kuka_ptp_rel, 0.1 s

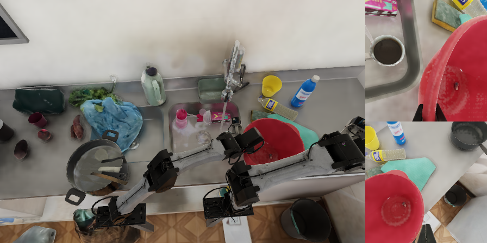R joints -82 80 102 -77 -24 -30, 110 -530 348, 47 -46 -76, -70 -71 0, 0. L joints -71 137 127 -44 -17 -65, 243 -324 136, 46 -44 -78, -13 -89 43, 13. Camera -129 -40 988, 51 -2 -86, -7 -100 -2

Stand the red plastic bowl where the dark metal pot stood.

L: PTP_REL {A1 0.36, A2 -2.76, A3 -3.13, A4 0.32, A5 0.17, A6 0.35}
L: GRIP(0.0)
